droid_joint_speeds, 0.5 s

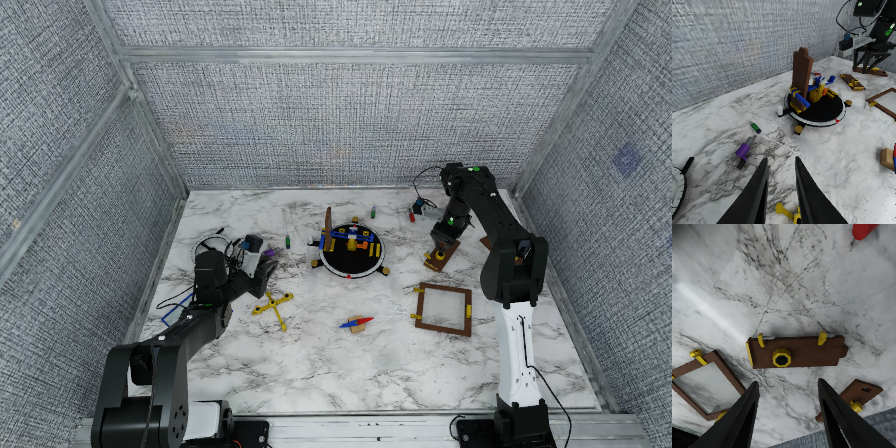R joints 6 141 136 -84 0 -45, 474 -253 77, 0 1 -100, 78 -63 0, 58. L joints 2 79 29 23 34 16, 367 221 136, 76 -54 -37, -58 -82 1, 28. Camera -119 60 885, 63 0 -78, -1 -100 0

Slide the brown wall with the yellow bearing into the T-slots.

[0.00, 0.02, 0.03, -0.02, 0.00, 0.00, 0.38, 0.00, 0.00, 0.00, 0.01, 0.01, 0.01, 0.70]
